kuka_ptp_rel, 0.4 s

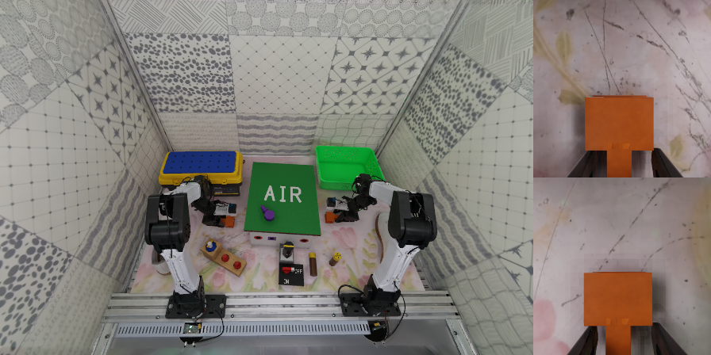R joints -5 112 71 -50 -26 -92, 347 -264 24, 3 44 -90, 100 -7 0, 44. L joints 3 109 69 -53 24 98, 322 253 26, -4 -42 -90, -100 7 1, 45. Camera -132 80 886, 63 -2 -77, -1 -100 2

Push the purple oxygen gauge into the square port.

R: PTP_REL {A1 5.66, A2 -11.55, A3 5.55, A4 -9.96, A5 1.30, A6 16.18}
R: GRIP(44.8)
L: PTP_REL {A1 0.51, A2 -9.78, A3 2.22, A4 -4.26, A5 10.81, A6 -11.12}
L: GRIP(44.7)
